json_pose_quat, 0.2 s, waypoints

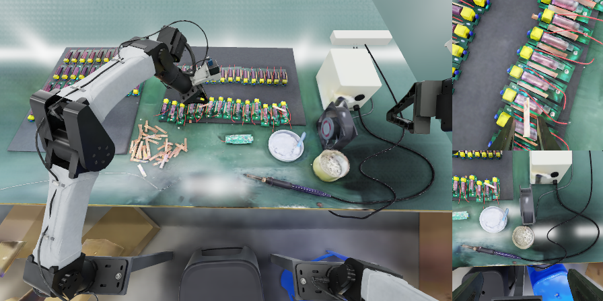R 272 -359 304, 45 0 -89, -2 -100 -1, 92. L 519 46 58, 15 -52 -84, -95 -30 2, 24. Camera 81 -45 566, 43 2 -90, 2 -100 -1
{"right": {"position": [0.272, -0.359, 0.304], "rotation": [0.002, -0.973, 0.009, -0.232], "gripper": 0.092}, "left": {"position": [0.519, 0.046, 0.058], "rotation": [0.174, 0.775, -0.564, 0.225], "gripper": 0.024}}

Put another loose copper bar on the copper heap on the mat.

{"left": {"position": [0.517, 0.044, 0.055], "rotation": [0.174, 0.778, -0.561, 0.225], "gripper": 0.025}}
